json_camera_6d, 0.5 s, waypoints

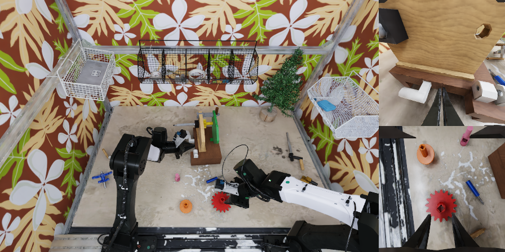R 154 289 794, -50 48 72, 17 -76 63, 39. L 13 102 988, 92 -3 40, 29 72 -63, 0. Camera 874, 0 -64 -77
{"right": {"position": [0.154, 0.289, 0.794], "rotation": [-0.851, -0.436, -0.294, 0.171, -0.759, 0.628], "gripper": 0.039}, "left": {"position": [0.013, 0.102, 0.988], "rotation": [0.269, -0.691, -0.671, 0.293, 0.722, -0.627], "gripper": 0.000}}

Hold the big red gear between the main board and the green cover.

{"right": {"position": [0.137, 0.310, 0.824], "rotation": [-0.848, -0.447, -0.285, 0.184, -0.753, 0.632], "gripper": 0.040}, "left": {"position": [0.013, 0.101, 0.987], "rotation": [0.271, -0.690, -0.671, 0.293, 0.723, -0.625], "gripper": 0.000}}
